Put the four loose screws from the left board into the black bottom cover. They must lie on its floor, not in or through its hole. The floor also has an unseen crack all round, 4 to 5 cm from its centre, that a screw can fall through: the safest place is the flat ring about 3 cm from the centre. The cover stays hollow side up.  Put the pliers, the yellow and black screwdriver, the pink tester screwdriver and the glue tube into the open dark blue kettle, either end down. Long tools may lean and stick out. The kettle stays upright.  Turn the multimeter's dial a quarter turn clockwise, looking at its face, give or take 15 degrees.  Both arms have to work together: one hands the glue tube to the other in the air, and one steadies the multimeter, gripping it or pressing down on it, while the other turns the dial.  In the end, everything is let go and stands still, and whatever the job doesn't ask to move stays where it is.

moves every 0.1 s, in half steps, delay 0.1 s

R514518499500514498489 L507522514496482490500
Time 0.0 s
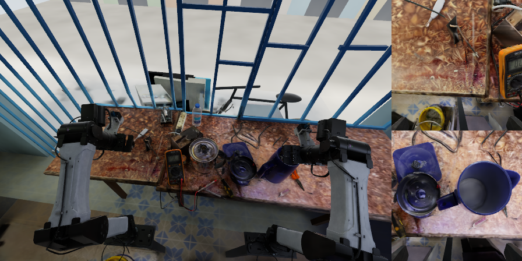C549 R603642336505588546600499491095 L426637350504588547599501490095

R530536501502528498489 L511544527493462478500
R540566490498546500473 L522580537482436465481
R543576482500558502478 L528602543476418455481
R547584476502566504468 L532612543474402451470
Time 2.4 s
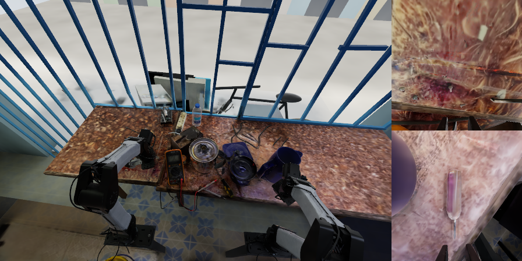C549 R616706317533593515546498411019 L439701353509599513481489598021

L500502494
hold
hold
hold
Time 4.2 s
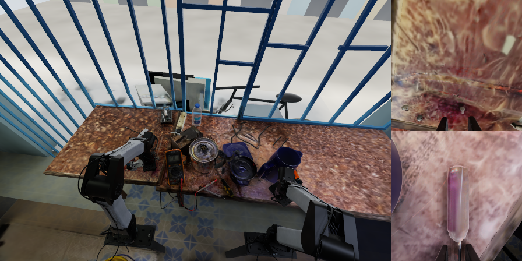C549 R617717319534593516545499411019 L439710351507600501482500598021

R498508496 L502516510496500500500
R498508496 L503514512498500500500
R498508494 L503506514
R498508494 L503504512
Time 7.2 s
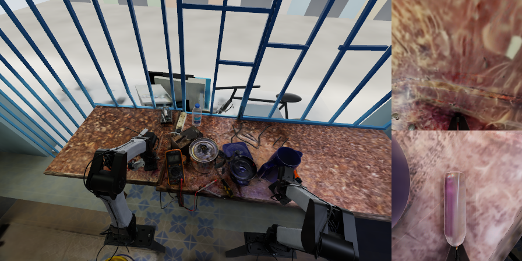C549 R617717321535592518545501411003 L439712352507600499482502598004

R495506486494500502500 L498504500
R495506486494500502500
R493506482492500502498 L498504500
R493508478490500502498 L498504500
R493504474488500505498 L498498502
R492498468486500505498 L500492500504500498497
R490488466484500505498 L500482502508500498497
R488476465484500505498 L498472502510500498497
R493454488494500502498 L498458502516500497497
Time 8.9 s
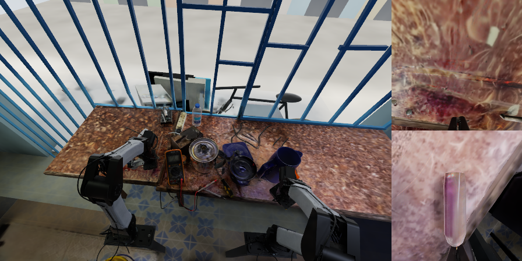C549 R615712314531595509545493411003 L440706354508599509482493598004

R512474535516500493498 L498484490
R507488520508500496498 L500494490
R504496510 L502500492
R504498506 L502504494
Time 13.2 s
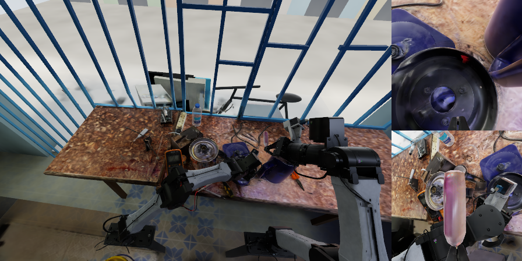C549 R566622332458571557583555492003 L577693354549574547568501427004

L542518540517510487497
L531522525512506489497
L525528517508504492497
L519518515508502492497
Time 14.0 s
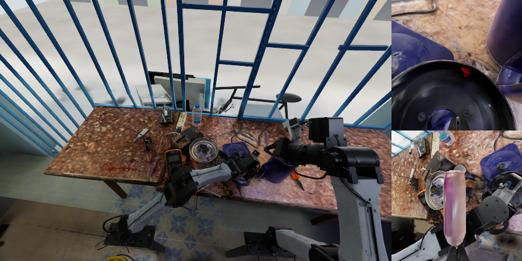C549 R566623331458571556583555491003 L580698356551572547565504424004

L515504513506500492497
L513502511504500494497
L508498510504500494497
L506496508
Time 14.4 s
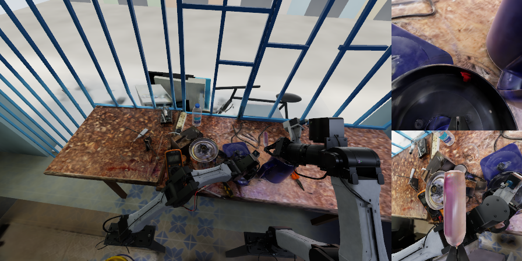C549 R566623331458571557583555491003 L581699357553570548565503424004

L504494504
hold
hold
hold
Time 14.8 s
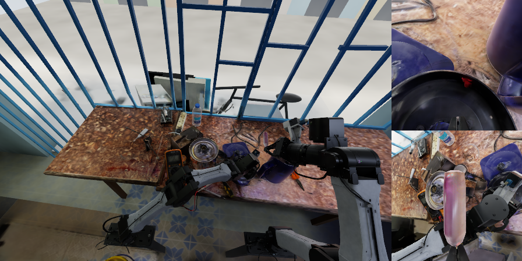C549 R566623331459571556583555492004 L581698358554568549565503424004

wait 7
R480516507494492498509 L500504498500500500509
R461530512488484499500 L502506500
R439550519478476497500 L502512500
R429562529472472495500 L502516500
R425568530472472495500 L502520500
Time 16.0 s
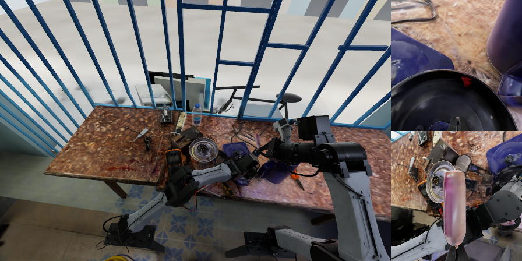C549 R557629333453576545585553497004 L581699358554569549565503424004

R425564526474474495500 L502522500
R453540514484484497500 L502518500
R477518511494492498500 L502512500
R496502508 L504504500500500498514
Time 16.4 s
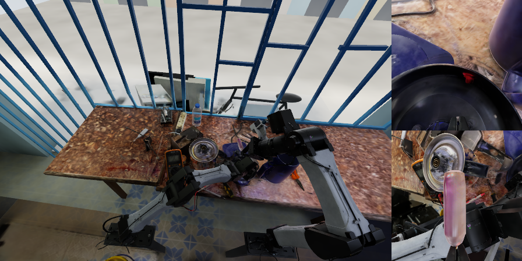C549 R548637335451582529586551501004 L581702357553569549565503424004

R498498506 L504500500500500498508
R500498506 L504498502
R500498506 L504498502
R500498506 L504496502
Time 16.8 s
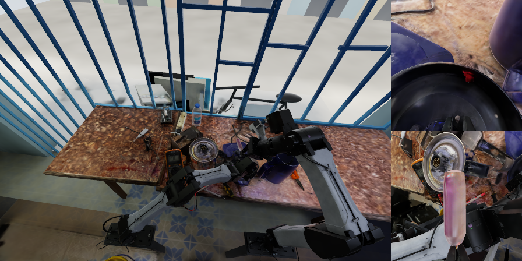C549 R548637335451582530586551501004 L581703357553570548565503424012

R500500506 L504494502
R500500504 L504492502
L502494500
L500498500500498500500
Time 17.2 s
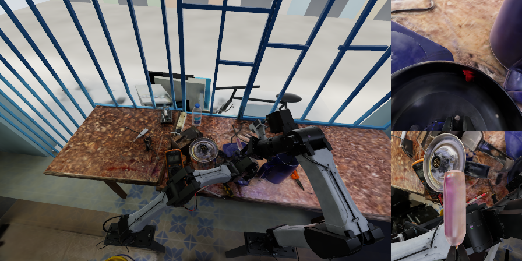C549 R548637335451582530586551501004 L581703357553570548565503424012

L496492498498498504500
L492486496498500506500
L490466498500498506500
L488450501502496506500
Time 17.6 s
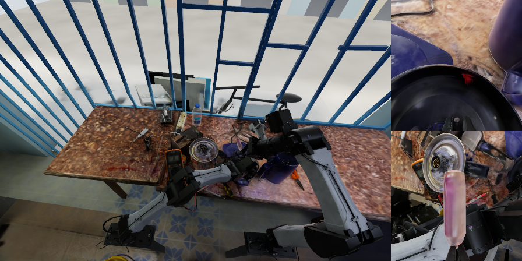C549 R548637335451582530586551501004 L581702357553570548565503424012

L486432495506492504500
L483416489510488504500
L468422461508486508500
L461416432508486510500
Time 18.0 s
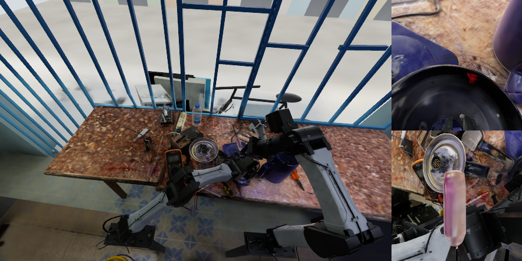C549 R548637335451582530586551501004 L579699357548571551567507426012

L439424403500488510500
L421440390495488512500
L387462399483486515500
L366474412473484517500
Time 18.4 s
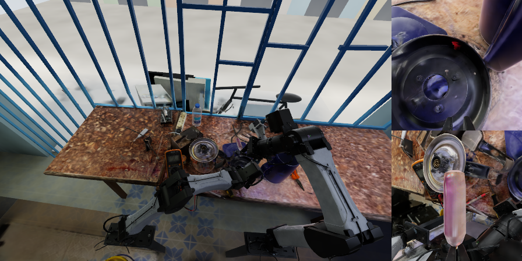C549 R548637335451582530586551501004 L568694338541577548568509427012

L349474433465482514500
L347472443458480510500
L360458463458478502500
L375448478458476496500
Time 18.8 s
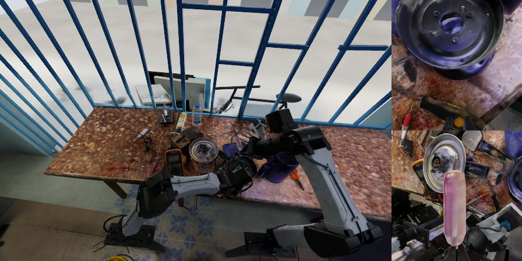C549 R548637335451582530586551501004 L550692332534586538573501432012

L399428491461478488500
L416412496463480484500
L440382505469484475495
L455358512474488467495
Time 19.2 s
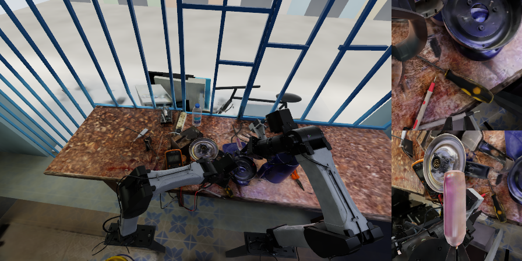C549 R548637335451582530586551501004 L537681336538588528580484442009

L473326519482494459500
L481306521486500453500
L489300515492510450500
L492308506494516450500
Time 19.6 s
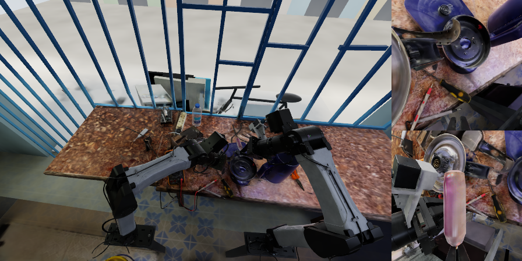C549 R548637335451582530586551501004 L536650346560576526574459446006

L500330498498524456495
L508346496502530460495
L526382495506534466500
L542424496505536474500
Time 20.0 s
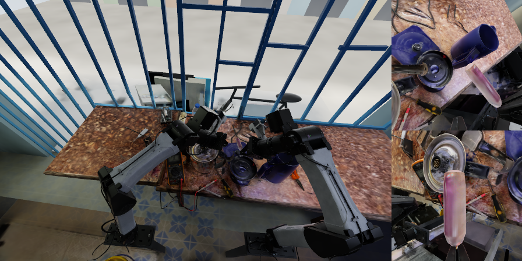C549 R548637335451582530586551502004 L539623349579557521556446437000

L552470499503532486500
L558484503506528490509
L534490498504520494500
L511488487504514496500
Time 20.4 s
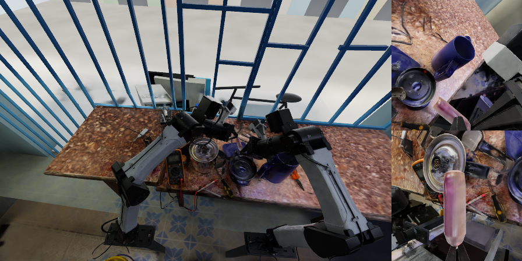C549 R548637335451582530586551502004 L548621352585552514545445430000

L495488480502508500500
L491486482502506500500
L491486484
L491486484
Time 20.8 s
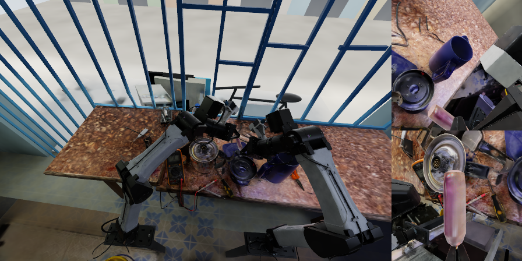C549 R548637335451582530586551501004 L548622351585552512544445429000

L493486486
L493486488
L494486492
L494484494
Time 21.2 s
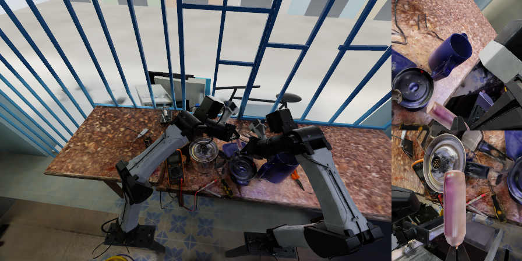C549 R548637335451582530586551501004 L548622350584553511544445429000

L494484496
L496486496
L498488498
L500496498
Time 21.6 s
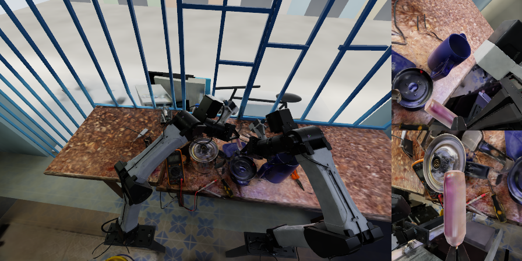C549 R548637335451582530586551502004 L547619350585551511543445428000

L500500502
L500504502
L500504502
L502506500
L502506500
L500504502
L500506502
L500504502
L502504500
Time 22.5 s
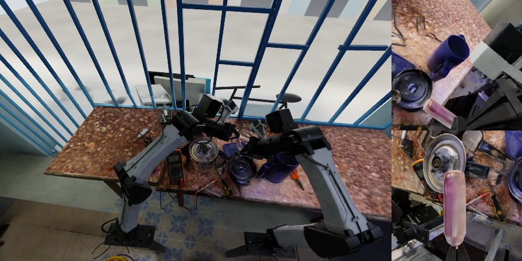C549 R548637335451582530586551502004 L547620350585552511543445428000

hold
L516506507502498498500
L533512512
L551522518504498496500
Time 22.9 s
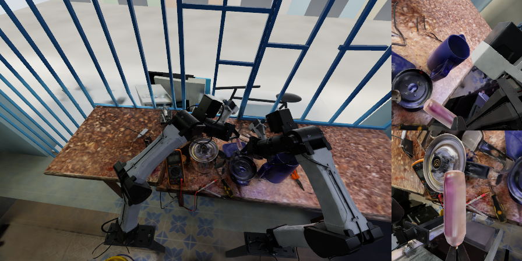C549 R548637335451582530586551502004 L548619350586550512542445428000

L569532519
L569546523502500496500
L559552527
L535556526
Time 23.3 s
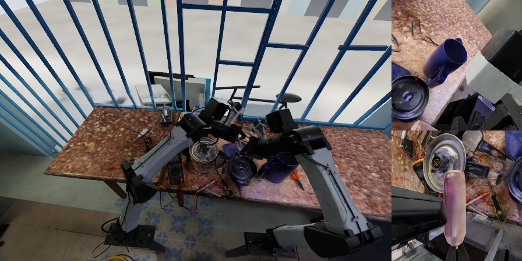C549 R548637335451582530586551502004 L555623351587548511540445426000

L521558525
L507566520
L495550512
R496492504 L484550501
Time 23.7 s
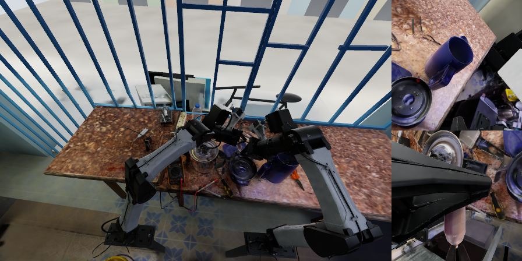C549 R548638334452583528586550500004 L557630352587547511539445426000

R496492506 L480560497498496504500
R496492508506500502500 L478570491494496508500
R496492510506500502500 L477578487493496512500
R496492510506500502500 L477590477487496517500
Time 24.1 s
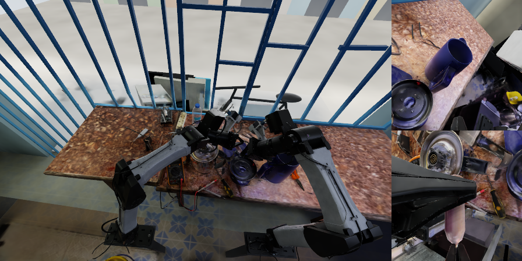C549 R548638334451583527586551500004 L553632350590542514537447424000

R496490510506500502500 L474602469483498521500
R496490510506500502509 L479600471479500523500
R496492510506500502500 L485592475477502525500
R496492508 L485570487477502523500
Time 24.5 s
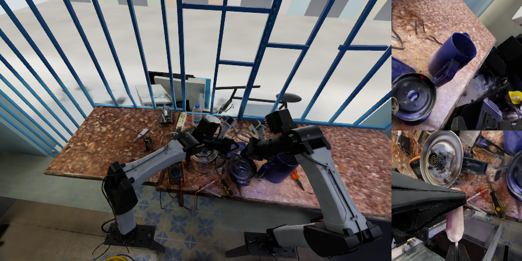C549 R548637336451582530586551501004 L549639348588546514540446426000

L482544497481504519500
R500502494 L468522506483504515500
R502504492 L456502510485506511500
R503510488492500498500 L439476521492502506500
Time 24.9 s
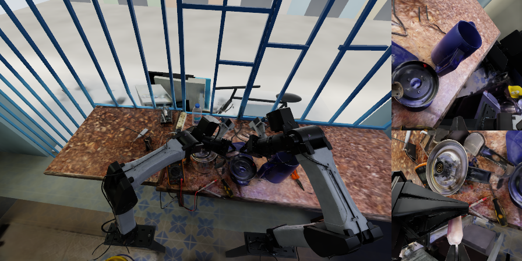C549 R547635338450580533585552503004 L546640348586551510542444429000

R505514484490500496500 L427450528502500502500
R505514484490500496500 L447452517
R505514484490500496500 L470458501
R505512486492500496500 L492478490
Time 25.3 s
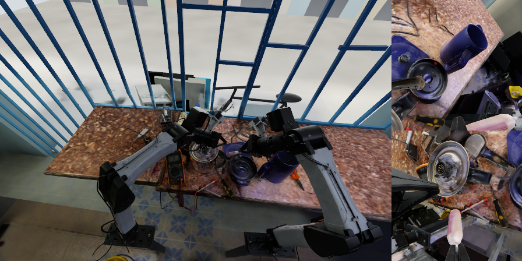C549 R548636337450581531585552502004 L536634354585551513544445429000

R504510490494500498500 L502494490
R502508494 L502500494
R502506498 L502498494
R500506500 L502496496
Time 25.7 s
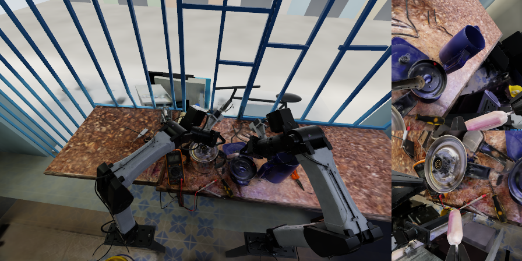C549 R548636336450582530586551502004 L536633353585551512543445429000

R500504500 L504498498
hold
L504504500
L504506500
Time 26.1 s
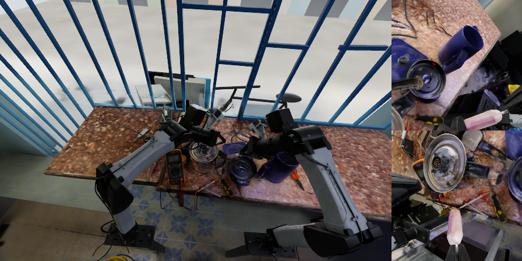C549 R548637335451582529586551501004 L536632352585551512543445428000

L502506500
L502506502
L502506502
L502506502
R541504512503506488500 L466534506478480509500
R583508524509514474500 L428562507461460518500
R630508540514518461500 L382590510437434525514
R657504549518518455500 L346592509425416526507
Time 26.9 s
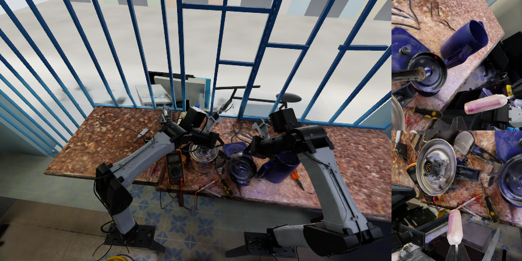C549 R557638338459584534589545497004 L530642352580559512554438442006

R671500550518516449500 L328582510425402522500
R675504550513512445500 L324582506425394520500
R676508546507508446500 L328594498425388520508
R678508541505506446500 L330604496427386520508
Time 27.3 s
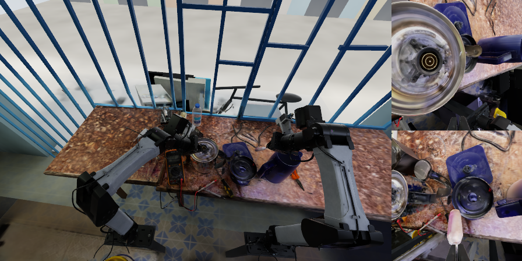C549 R585637346483587545596524489004 L503656355565573522575434498008

R668506532501502448500 L331612488429382517509
R655506527500500452500 L331612484433378517505
R631502524498496458500 L333612478439376517506
R611502521498496466500 L337610476445374519500
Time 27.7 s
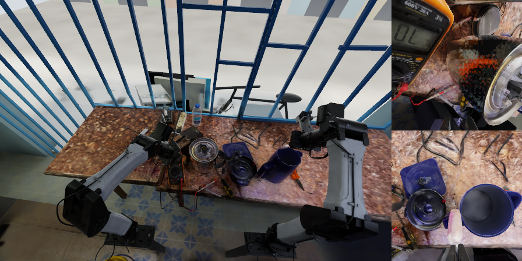C549 R610639349504589545599504485004 L477674352545586525563450559018

R571500517499494476500 L344612469449376518500
R541498514501496484500 L352612467451380518500
R521496513502496490500 L372602466459392518500
R515496513502498492500 L390594467465402518500
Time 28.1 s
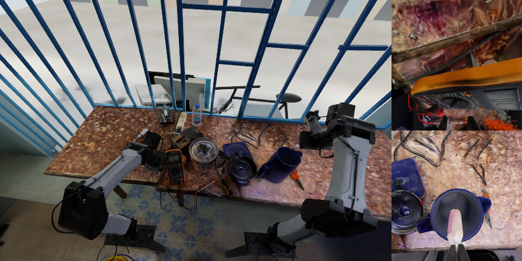C549 R617639350509589544599496488004 L452693345522595520516476596020

R515496511502500494500 L412586466469418516500
R515496511502502494500 L424580464469430514500
R513498511 L444554469479450511500
R508498508 L463532476486468511500
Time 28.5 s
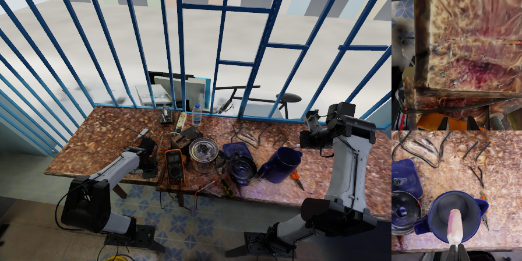C549 R619639351511589545599494488004 L444702341514598514489487599020

R504500504 L475518479490482508500
L477514481492486508500
L477514479490490508500
L477514477490490508500
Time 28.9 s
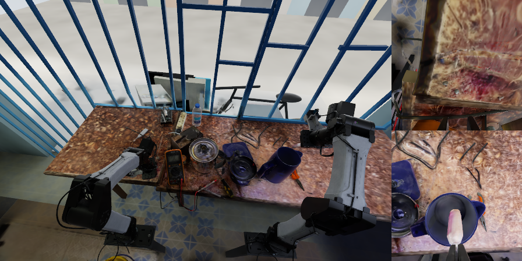C549 R619639351512589545599493488004 L443703342513598515485487598020

L481514479492492508500
L485510481492496506500
L491504486494498504500
L496500494
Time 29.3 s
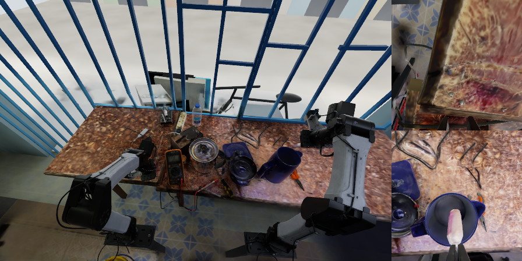C549 R619639351512589545599493487004 L441704339509599512482489598020

hold
hold
hold
hold
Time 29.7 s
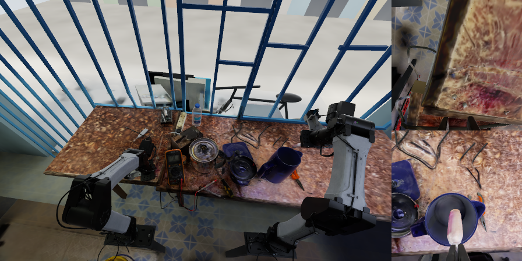C549 R619639351512589545599493487004 L441704339509599511482490598020

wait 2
R502514500496500502500 L502510502496500500500
R504528500492500502500 L502522502490500500500
R504554506488500505500 L504532504486500501500
R506576510484500505500 L504532506486500501500
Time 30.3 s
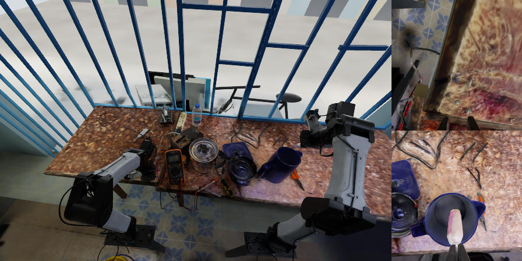C549 R619642351511590542599494488004 L440709338508600504482497598020

R507592518482500505500 L504526508490500500500
R507598524484500505500 L504522508492500500500
R505600528486500505500 L504512508
R505598526488502503500 L504504510
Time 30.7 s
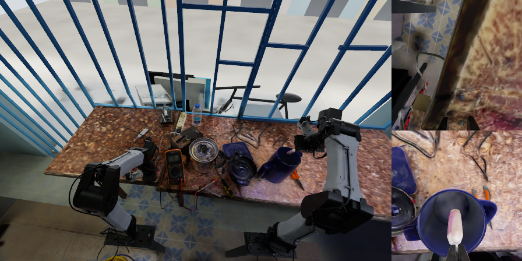C549 R620657353508594534599496488004 L440711338507600499482502598020

R503588524490502502500 L504504506
R499580522492500502500 L504504506
R499574518492500502500 L504504506
R499572514492500502500 L504504506
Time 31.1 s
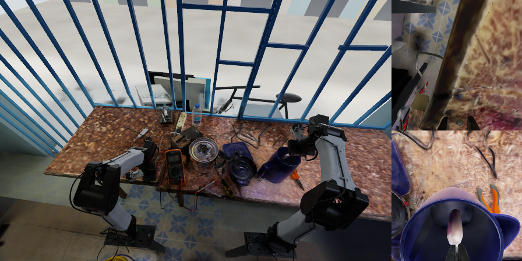C549 R621669356507595530599497488004 L440711338507600499482502598020

R496568510492500502500 L504504506
R496564508492500502500 L504504504
R494558504492502502500 L504504504
R494554504492502502500 L504504504
